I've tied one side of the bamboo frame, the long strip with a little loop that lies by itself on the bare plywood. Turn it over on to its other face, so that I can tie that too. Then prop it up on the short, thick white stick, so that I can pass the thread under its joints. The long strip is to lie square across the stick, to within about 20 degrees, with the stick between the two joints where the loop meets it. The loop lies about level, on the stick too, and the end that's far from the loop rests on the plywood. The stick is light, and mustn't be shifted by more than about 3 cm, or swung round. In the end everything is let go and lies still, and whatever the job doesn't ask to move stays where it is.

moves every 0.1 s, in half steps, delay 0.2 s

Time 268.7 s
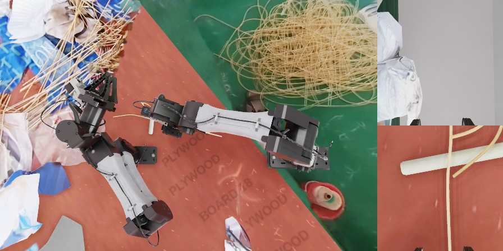C579 R454696284453588509524503597031 L423649313546493589495400494032

R504470505502500508500
R502470506502500508500
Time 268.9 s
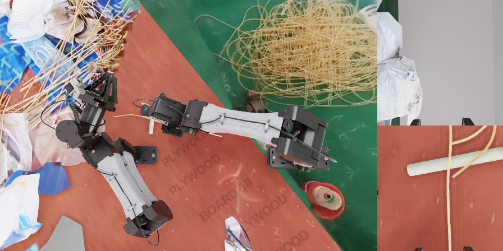C579 R454695284452587510524503597031 L423649313546493589495400494032

R502470506502500508500
R504470505502500508500
R504476505502500506500
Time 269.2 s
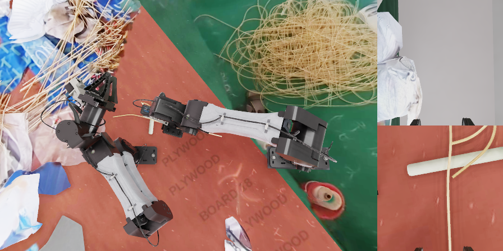C579 R454694284452587510524503597031 L423649313546493589495400494032

R501486504
hold
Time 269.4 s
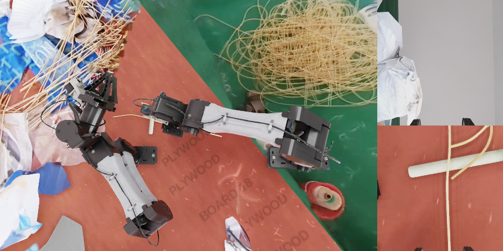C579 R455691284450586510524503597031 L423649313546493589495400494032

hold
hold
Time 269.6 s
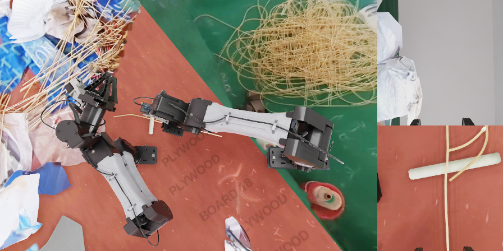C579 R455691284449586511525503597031 L423649313546493589495400494032

hold
hold
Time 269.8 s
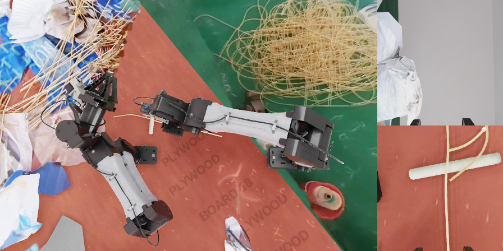C579 R455691284449586510525503597031 L423649313546493589495400494032

hold
hold
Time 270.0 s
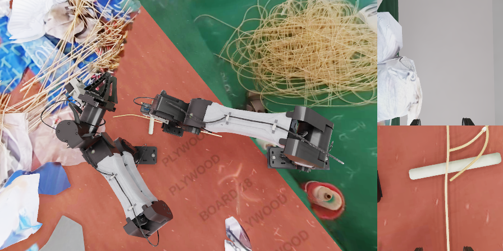C579 R455691284449586510525503597031 L423649313546493589495400494032

hold
hold
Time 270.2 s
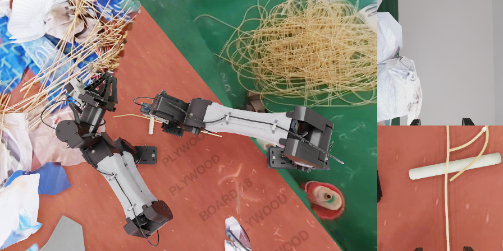C579 R455691284449586510524503597031 L423649313546493589495400494032

hold
hold
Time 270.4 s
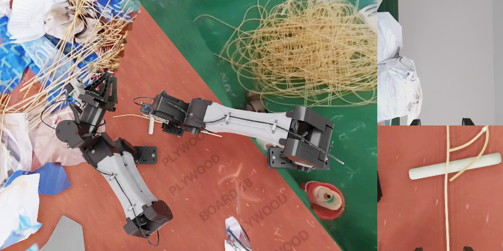C579 R455691284449586510524503597031 L423649313546493589495400494032

hold
hold
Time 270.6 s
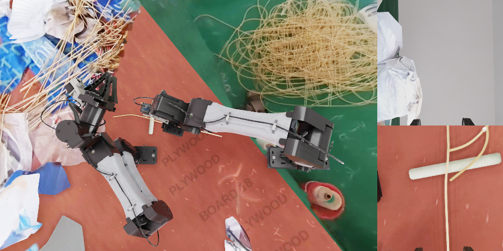C579 R455691284449586510524503597031 L423649313546493589495400494032

hold
hold
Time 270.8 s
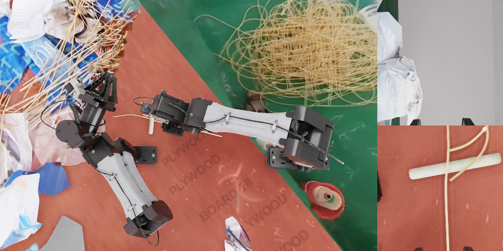C579 R455691284449586510524503597031 L423649313546493589495400494032

done
